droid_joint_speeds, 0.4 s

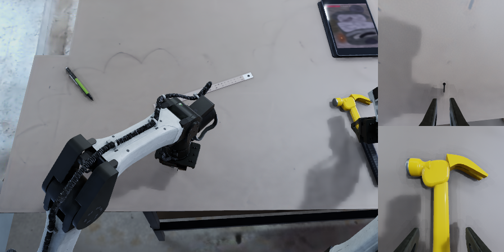R joints -36 115 73 -21 -23 -38, 410 -512 38, 57 8 -82, 14 -99 1, 57. L joints -43 125 97 -67 2 -28, 285 23 36, -9 3 -100, -26 -97 0, 16. Camera -4 4 874, 44 -1 -90, 0 -100 2

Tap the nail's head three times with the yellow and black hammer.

[0.00, 0.01, -0.01, 0.02, 0.00, 0.00, 0.39, 0.00, 0.01, 0.00, 0.00, 0.00, 0.00, 0.84]
